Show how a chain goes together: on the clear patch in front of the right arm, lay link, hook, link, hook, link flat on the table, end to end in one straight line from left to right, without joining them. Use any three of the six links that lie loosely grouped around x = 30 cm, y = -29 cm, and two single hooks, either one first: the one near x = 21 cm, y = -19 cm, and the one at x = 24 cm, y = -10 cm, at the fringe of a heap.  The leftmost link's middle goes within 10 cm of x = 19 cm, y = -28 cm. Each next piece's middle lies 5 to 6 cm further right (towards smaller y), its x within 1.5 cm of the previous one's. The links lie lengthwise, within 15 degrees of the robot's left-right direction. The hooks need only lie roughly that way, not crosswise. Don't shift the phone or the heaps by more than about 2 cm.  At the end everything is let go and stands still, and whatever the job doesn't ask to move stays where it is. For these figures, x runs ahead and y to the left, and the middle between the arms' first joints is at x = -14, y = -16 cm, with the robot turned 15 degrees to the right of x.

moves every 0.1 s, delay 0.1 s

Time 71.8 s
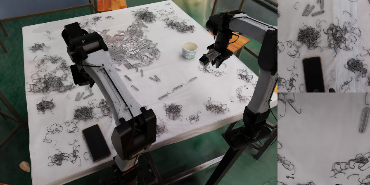C548 R594673453507600502446502584024 L459637389485588545594499533012

R501498499
R501501499
hold
hold
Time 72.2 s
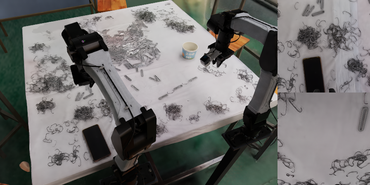C548 R594672452507600504446501584024 L459637389485588545594499533012

hold
hold
hold
hold
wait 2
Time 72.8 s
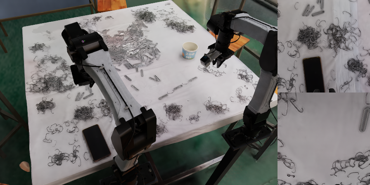C548 R594672452507600503446502584024 L459637389485588545594499533012

hold
hold
hold
hold
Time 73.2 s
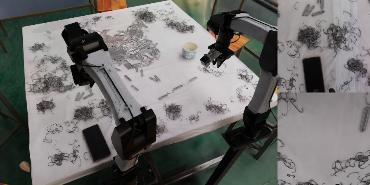C548 R594672452507600503446502584024 L459637389485588545594499533012

hold
hold
hold
hold
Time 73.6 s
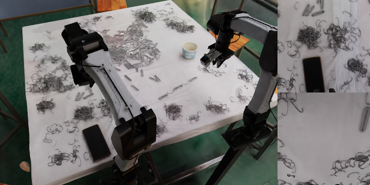C548 R594672452507600503446502584024 L459637389485588545594499533012

hold
hold
hold
hold
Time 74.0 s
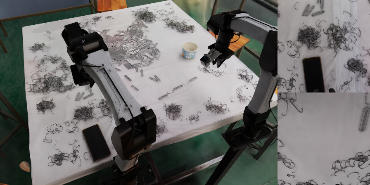C548 R594672452507600503446501584024 L459637389485588545594499533012

done
